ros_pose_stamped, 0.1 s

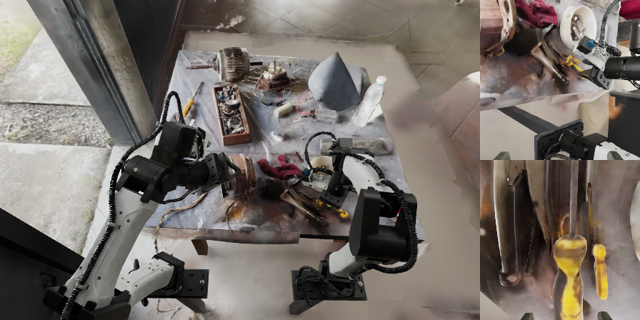R 240 -262 42, -4 -3 -100, 83 -56 -1, 41. L 195 60 283, 34 -64 -68, 1 -73 69, 61. Camera -154 20 884, 55 1 -83, 1 -100 -1
right_pose: {position: {x: 0.2395, y: -0.2616, z: 0.0420}, orientation: {x: 0.882, y: 0.471, z: -0.023, w: 0.004}}
right_gripper: {position: 0.0405}
left_pose: {position: {x: 0.1950, y: 0.0604, z: 0.2825}, orientation: {x: 0.915, y: 0.069, z: 0.158, w: 0.364}}
left_gripper: {position: 0.0614}

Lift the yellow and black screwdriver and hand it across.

right_pose: {position: {x: 0.2420, y: -0.2582, z: 0.0231}, orientation: {x: 0.878, y: 0.479, z: -0.006, w: -0.003}}
right_gripper: {position: 0.0397}
left_pose: {position: {x: 0.1950, y: 0.0604, z: 0.2826}, orientation: {x: 0.915, y: 0.070, z: 0.159, w: 0.364}}
left_gripper: {position: 0.0621}
